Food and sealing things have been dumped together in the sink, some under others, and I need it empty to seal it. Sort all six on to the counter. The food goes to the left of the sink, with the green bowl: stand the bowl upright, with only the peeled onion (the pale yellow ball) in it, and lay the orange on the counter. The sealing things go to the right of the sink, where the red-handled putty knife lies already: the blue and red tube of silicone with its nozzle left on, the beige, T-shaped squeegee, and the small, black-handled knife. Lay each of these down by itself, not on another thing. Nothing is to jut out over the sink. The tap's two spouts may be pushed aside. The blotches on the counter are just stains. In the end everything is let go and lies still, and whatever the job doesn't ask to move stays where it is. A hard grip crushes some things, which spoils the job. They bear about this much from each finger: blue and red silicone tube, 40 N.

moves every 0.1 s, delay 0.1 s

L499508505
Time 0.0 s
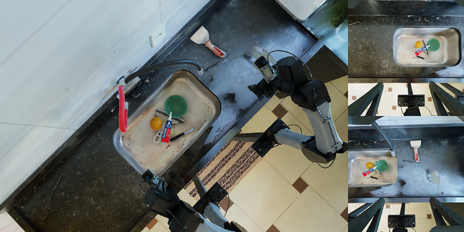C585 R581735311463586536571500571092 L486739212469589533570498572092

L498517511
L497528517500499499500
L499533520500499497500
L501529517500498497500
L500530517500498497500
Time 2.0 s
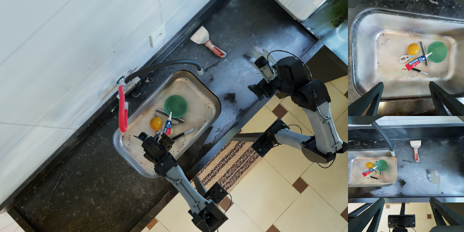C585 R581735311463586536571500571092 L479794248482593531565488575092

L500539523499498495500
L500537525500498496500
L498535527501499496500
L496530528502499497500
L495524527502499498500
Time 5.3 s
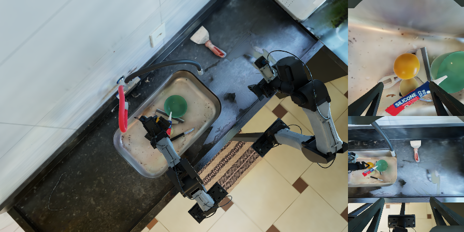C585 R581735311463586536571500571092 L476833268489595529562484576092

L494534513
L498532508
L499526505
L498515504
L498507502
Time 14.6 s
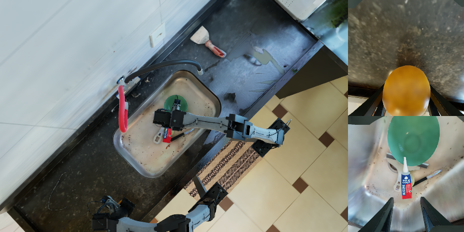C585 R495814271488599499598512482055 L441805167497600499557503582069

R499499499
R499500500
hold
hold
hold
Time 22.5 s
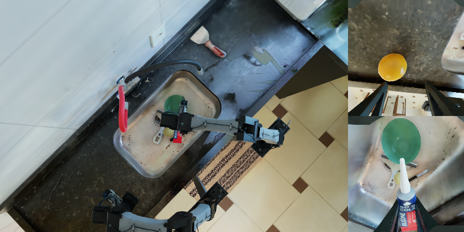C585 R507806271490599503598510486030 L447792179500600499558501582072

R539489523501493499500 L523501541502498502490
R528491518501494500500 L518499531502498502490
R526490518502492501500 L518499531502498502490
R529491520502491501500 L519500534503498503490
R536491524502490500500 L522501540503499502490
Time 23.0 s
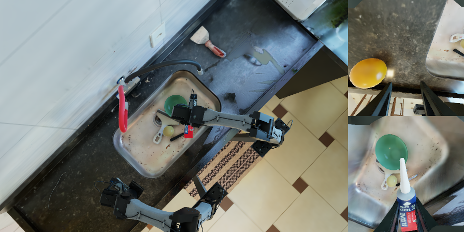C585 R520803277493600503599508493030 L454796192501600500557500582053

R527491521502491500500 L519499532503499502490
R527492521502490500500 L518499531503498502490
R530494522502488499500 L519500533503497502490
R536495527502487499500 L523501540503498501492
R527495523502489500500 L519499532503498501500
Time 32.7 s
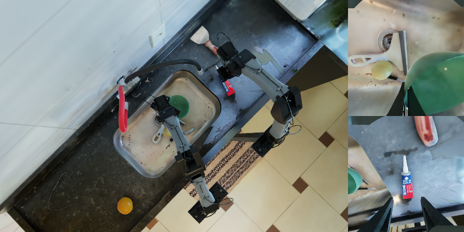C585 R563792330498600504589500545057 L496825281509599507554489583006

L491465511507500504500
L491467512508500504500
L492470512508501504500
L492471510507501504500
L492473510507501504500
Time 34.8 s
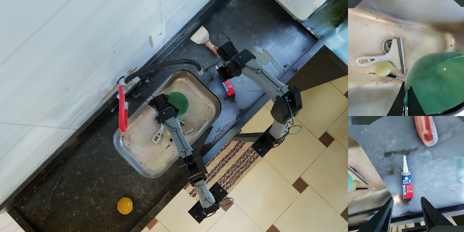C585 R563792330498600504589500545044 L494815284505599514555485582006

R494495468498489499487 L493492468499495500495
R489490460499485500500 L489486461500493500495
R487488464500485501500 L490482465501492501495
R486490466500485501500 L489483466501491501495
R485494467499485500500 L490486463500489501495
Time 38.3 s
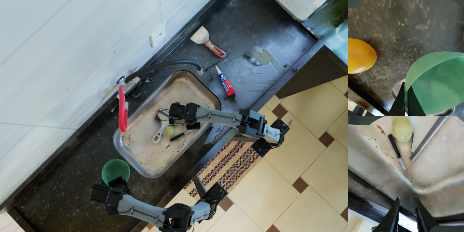C585 R521811272508599488486513598031 L435793198490599509455487588006

R479515479493487502500 L480513482500499497495
R478518478493486502500 L485517487
R474519479493486502500 L487519494500502497495
R472522478493485502500 L486521495500502497495
R479520478493487501500 L491521495500501497495
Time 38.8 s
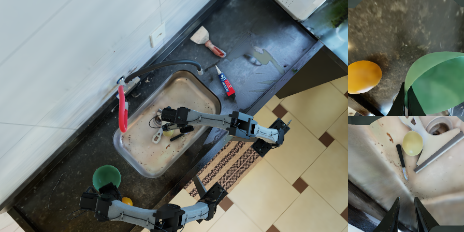C585 R512818267509599485470517594031 L426796191490599508453488587006

R484517481494489502500 L496519496500501497495
R486514484495491502500 L498516499
R487514485495492502500 L498515501
R488514485495493502500 L498515502
R490513485495494502500 L498514501
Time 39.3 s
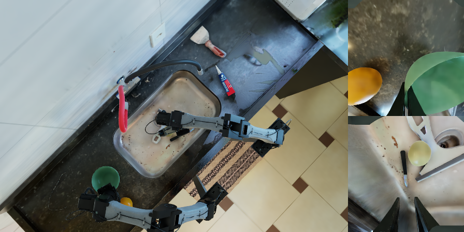C585 R509824264511598484461519590031 L425799190490599508453488588006

R490512486495494501500 L499515501
R489511486495495502500 L499515501
R490512486495495502500 L499515501
R492511486495495501500 L500514501
R492508487496496501500 L500514501
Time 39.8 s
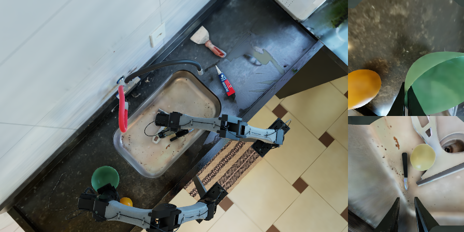C585 R508827263511598483457520588031 L424799190490599508453488588006

R493506488496497501500 L501514501
R494504489496498501500 L501514501
R494504490496498501500 L501513501
R494505490496498501500 L501513501
R494505489496498501500 L502512501
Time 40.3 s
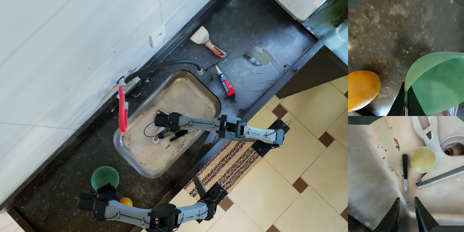C585 R506827262510598483455520587031 L424801190491599508453489588006

R497505491497499500500 L502507500
R498503493 L502503500
R498500497 L502502500
L502502500
L502502500
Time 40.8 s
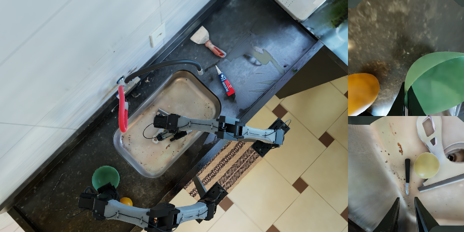C585 R505828260510597480454522586031 L424802190492599508454489588006

L502502500
L502502500
L502502500
hold
hold
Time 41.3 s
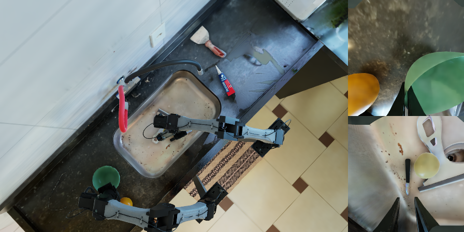C585 R505828260510597480454522586031 L425803190492599508453489588006

hold
hold
R502515499 L500499500500500500524
R504530497 L500498500500500500524
R508532496 L499498500500500500516
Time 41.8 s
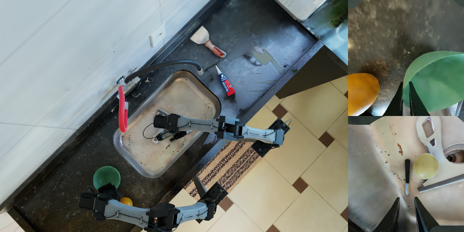C585 R504830260507598480454521586031 L425803190493599508453489588028

R515540492499500496500 L500494500
R514543491500500497500 L500490499
R514546490500500497500 L500486499
R515533491499501495500 L497486499
R514527493499501495500 L496472498
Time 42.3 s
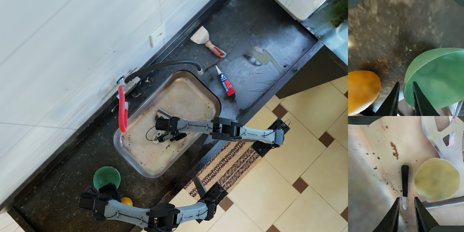C585 R506846257509598480452522585031 L426802190495600508453490588028

R510522494 L498459497
R507517495 L495463498500500504500
R509514495 L494461498500500505500
R509513496 L498458498500500504500
R508511496 L496460498500500505500
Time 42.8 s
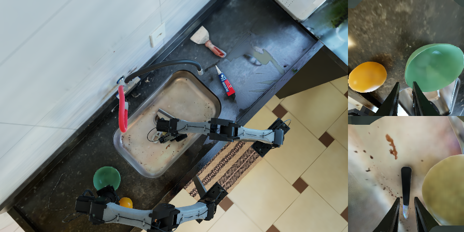C585 R507850257509598480453522585031 L427791189497600508453491588028

R509510496 L495468498500500505500
R509510496 L497479499500500503500
R509510496 L497486500
R509509496 L497492500
R507507497 L498495500
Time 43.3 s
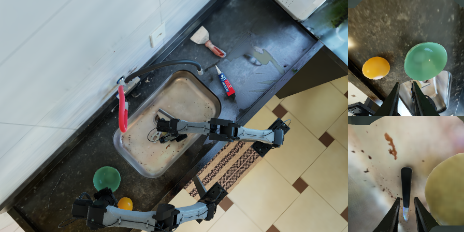C585 R507851256509598480453522586031 L426784188494599508453490588028

R506505498500501498470 L498495500
R506505498500500499470 L498495500
R505503498500500499487 L498497500
R505503499500500499487
R505497499500500498487
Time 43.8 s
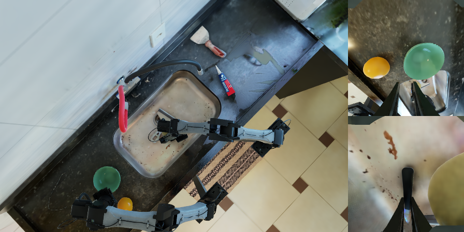C585 R508851256509597480454522586015 L426783188492599509453489588028

R505491500
R503478501
R501465502
R496452504
R487443506502500505490
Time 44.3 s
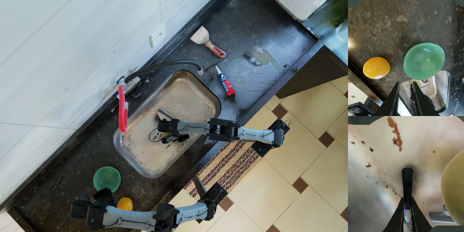C585 R513850255518596478456527586015 L426783188493599508453489588028

R480437507502500509490
R476445508502500511490
R477449508502500510490
R480453508502500509490
R479454509502500509490
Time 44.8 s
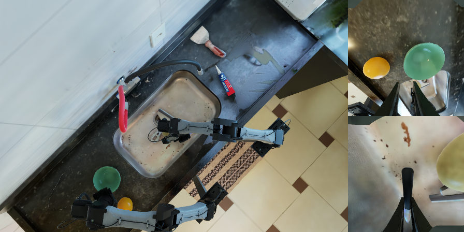C585 R513841255519596478456528586015 L426783188493599508453489588028

R477452509502500510490
R476452509502500511490
R477454509502500511490
R478456509502500511490
R478456509502500510490
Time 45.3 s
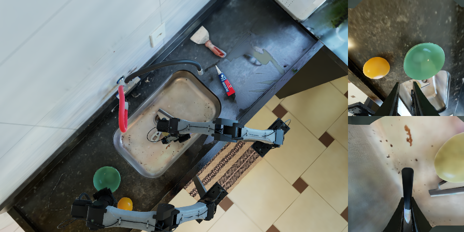C585 R513837255519596478456528586015 L426783188493599508453489588028

R479455509502500510490
R478458509502500511490
R480462508502500510490
R481463508502499510490
R481464508502499510490
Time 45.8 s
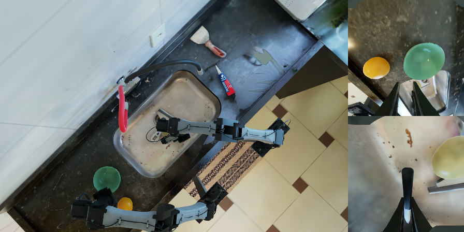C585 R512834255519596478456528586015 L426783188493599508453489588028

R481465508502500510490
R481464508502500510490
R483468507502499509490
R488477507502499507490
R495490506501500503490
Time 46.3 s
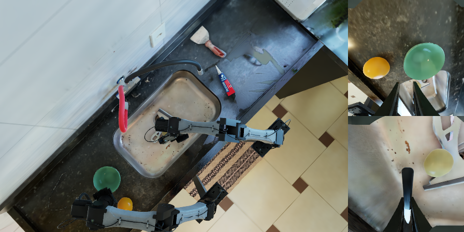C585 R507825256510597479454523585015 L426783188493599508453489588028

R501501505
R503505503
R502505501
R502504500
R502504499
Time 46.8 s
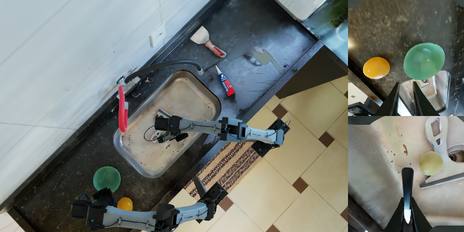C585 R507824257509598480454522586015 L426783188493599508453489588028

R502504499
R502504499
R502504499
R502504499
R502504499
R504495501501502499490
R506485503501504499490
R514475510502507498490
R519465516503511499490
R516462518503512501490
R518462521504513502490
R524467522504514500490
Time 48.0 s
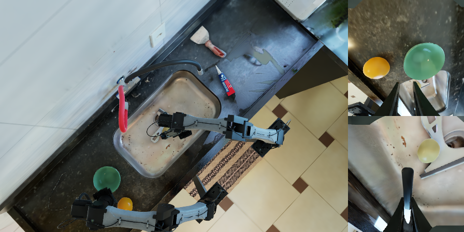C585 R513815262510598481462521590015 L426783188493599508453489588028

R528470524504515499490
R528472527505517500490
R529473528505517500490
R529474527505517500490
R528477528505518501490 L506503504500500500540
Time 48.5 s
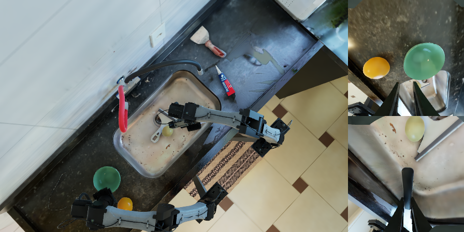C585 R525806272510598484481518596015 L426783188493599508453489588028

R529479529505518501490 L511506509500500500540
R528481527505518501490 L516507511500500500533
R528482528506518500490 L523500519500502502516
R528483528506518500490 L528496526500504504508
R527485527505517500490 L529496527500505504500
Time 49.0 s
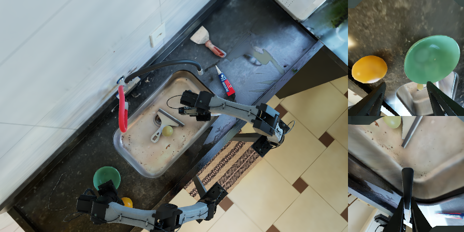C585 R537799284507599487502513599015 L432791193496600508456491589083

R527487527505517500490 L530499527499506502500
R527489526505516500490 L531503526498506502500
R527489526505516500490 L532506527498507502500
R520491519504513501490 L525501519498505502500
R520491520504513501490 L524499518498505502500
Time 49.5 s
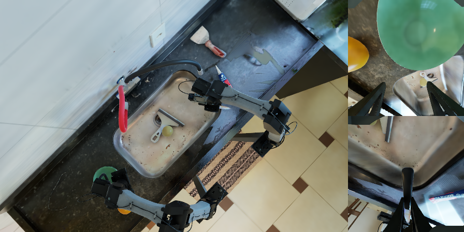C585 R547796295506599490522508597015 L444796205498600508467492594083

R522492521504513501490 L524501520497506503500
R526492526504515501490 L529503526497508503500
R520493521504512501490 L523501521498506503500
R521494521504513501490 L523501520498506502500
R522496523504513501490 L523501521498507503500
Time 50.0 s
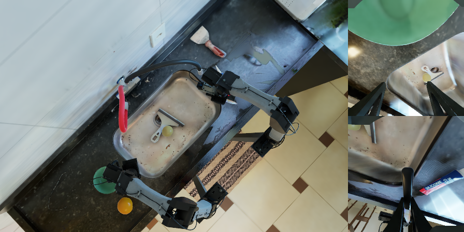C585 R554794304504600492536506593015 L453801214499600506477494597083

R527496527504515501490 L527503526498509503500
R521496521504512501490 L522500520498506503500
R521497521504512501490 L522501520498506502500
R522499524504513501490 L522502521498507503500
R526500529503515501490 L526504527498509502500
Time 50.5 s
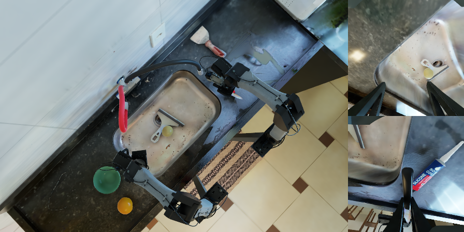C585 R563794314502600495551503586015 L462805225501600504490496599083

R521499521503511500490 L522502520499507502500
R519502521503510500490 L521504520499506502500
R519506524503511501490 L523508522498507501500
R523509530503513501490 L527510528498509501500
R519509522501510500490 L522510521498506500500
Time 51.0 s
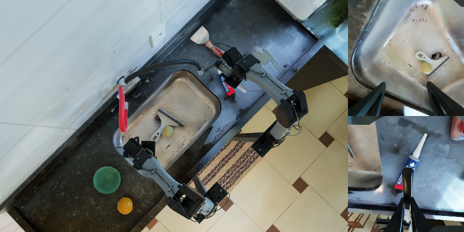C585 R572794326499600499564501577015 L471807237500600504505496600083

R516516519500508499490 L521514519497506499500
R515523522500507499490 L522517521496506499500
R519527527500508499490 L524518528497508499500
R516522519499506498490 L517512524498506501500
R511522513 L514511526499505501500
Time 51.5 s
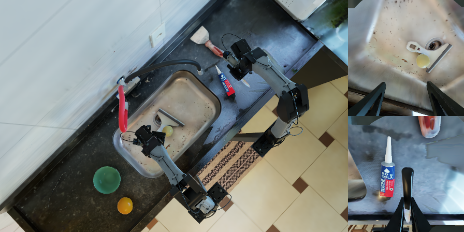C585 R579800335499600500573501569015 L481813246504600500518500598083

R505522511 L513511527500504502500
R505523510 L515513529499505501500
R507523507 L515513525499504501500
R506518503 L508508516
R505516500 L505508510500501501500
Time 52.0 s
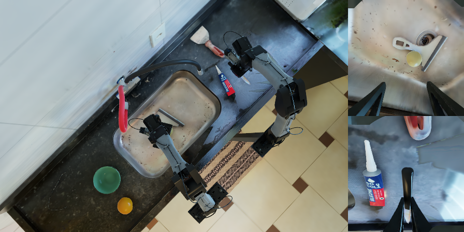C585 R580805339499600501573500569015 L487817256504600499526500597083

R504515499 L503509510
R504516498 L504511511500501501500
R505517496497500499490 L505511510
R505517496497500498490 L504509509
R505516496497500498490 L503508509500501501500
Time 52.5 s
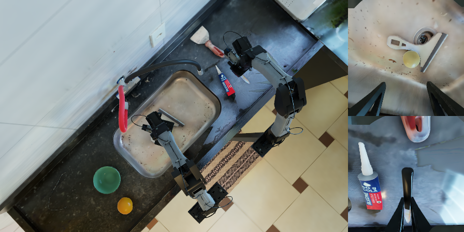C585 R580807340499600502572500569015 L489821258504600498528501596083

R505516496498500498490 L503507509
R505515496 L503508509
R505514495497500498490 L503507507
R505512496497500498490 L502504505
R504512496497500499490 L501502504
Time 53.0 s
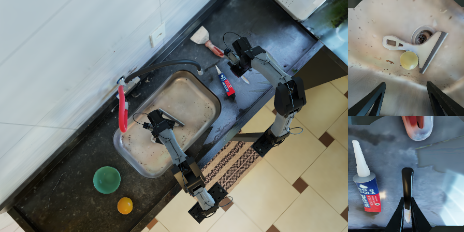C585 R580808340499600502572500569015 L489823260505600498529501596083

R504511496 L501502504
R504511496 L500502504
R504509496 L501502504
R503506497 L501501502
R501502499
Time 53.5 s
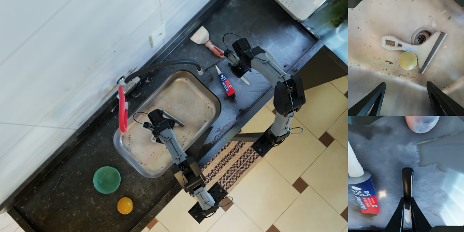C585 R581811339500600499572501569015 L490824261504600498529500596083

hold
hold
hold
R500500500500500499519 L500515501
R500499500500500499519 L501530502
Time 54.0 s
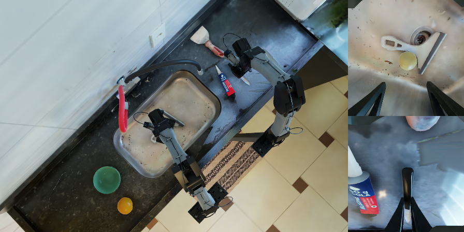C585 R581811339500600499572501569018 L489824262503600500528500596083

R500499500500500500514 L504530498
R499494500 L508535492497501498500
R499490500 L508538492497501498500
R499486501 L508544491497501498500
R498472503 L509541488496500497500
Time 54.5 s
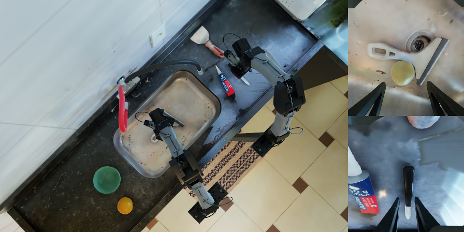C585 R582811338501600497572501569032 L489838265501600502529498596083

R497457507503500501500 L509533487496500498500
R494459512506500502500 L507519490497500498500
R493455514508500503500 L506511491497500498500
R495449510507500503500 L506508492497500498500
R494449510508500504500 L505506492
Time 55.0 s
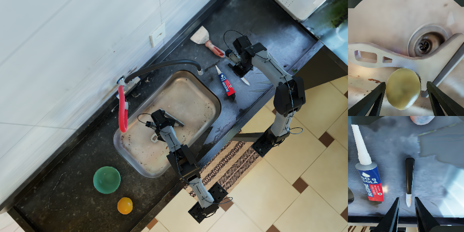C585 R583803336503600492572503569032 L490846264502600500528499596083

R494454512509500504500 L505505493
R495465510508500504500 L504504494
R496473508507500503500 L504504494
R496477506506500503500 L504504494
R496477507506500503500 L504503494
